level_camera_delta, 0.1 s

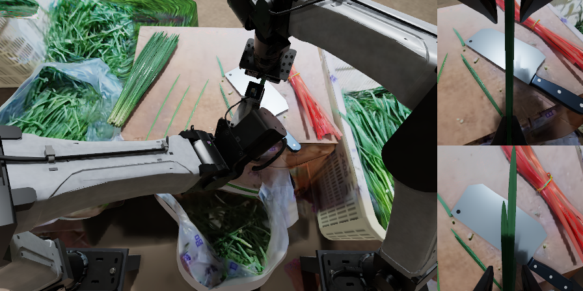R 112 441 383, 12 94 32, 94 0 -35, 32. L 67 476 264, 27 63 73, 93 1 -36, 7. Camera 561, 0 91 41, 100 0 0

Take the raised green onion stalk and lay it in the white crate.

R500502499499500500479 L500500500500500500497
